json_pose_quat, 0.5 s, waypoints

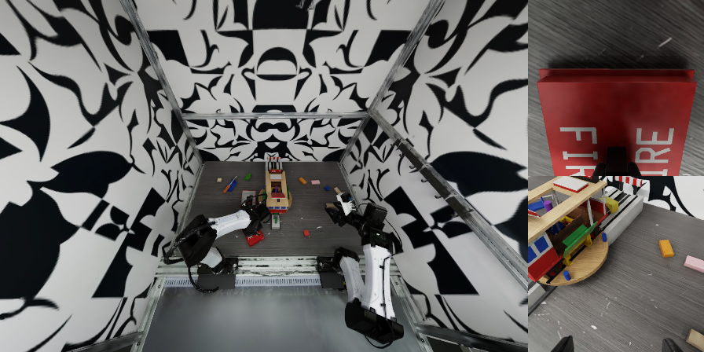R 214 -260 241, 75 47 -46, 53 -85 0, 54. L 169 139 42, 9 4 -100, 49 -87 1, 12. Camera -116 79 904, 62 -1 -78, -1 -100 1
{"right": {"position": [0.214, -0.260, 0.241], "rotation": [0.144, -0.821, -0.237, -0.498], "gripper": 0.054}, "left": {"position": [0.169, 0.139, 0.042], "rotation": [0.009, -0.966, -0.252, -0.048], "gripper": 0.012}}

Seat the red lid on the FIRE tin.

{"right": {"rotation": [0.145, -0.821, -0.236, -0.500], "gripper": 0.055}, "left": {"position": [0.181, 0.146, 0.103], "rotation": [0.019, -0.986, -0.163, -0.029], "gripper": 0.000}}
